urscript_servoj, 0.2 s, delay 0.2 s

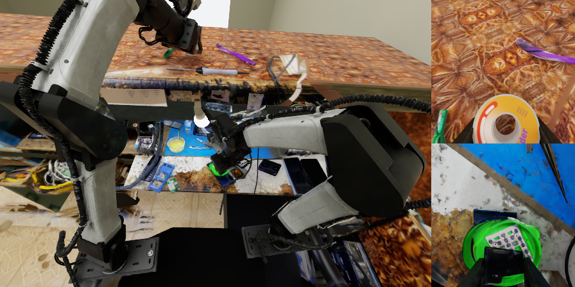R joints 29 85 44 -34 0 1, 250 -90 31, 23 13 -96, 47 -88 -1, 40. L joints -25 116 148 -71 8 7, 446 0 378, 64 -44 -63, -58 -82 -1, 54. Camera -83 1 553, 65 -12 -75, -12 -99 5
servoj([0.5104, 1.4832, 0.7723, -0.5887, -0.0010, 0.0188]) # right
rq_move(146) # right
servoj([-0.4300, 2.0331, 2.5799, -1.2364, 0.1419, 0.1237]) # left
rq_move(110) # left

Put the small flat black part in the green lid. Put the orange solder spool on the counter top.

servoj([0.5176, 1.5119, 0.8031, -0.5640, 0.0088, 0.0238]) # right
rq_move(189) # right
servoj([-0.4330, 2.0356, 2.5427, -1.1954, 0.1661, 0.1298]) # left
rq_move(160) # left
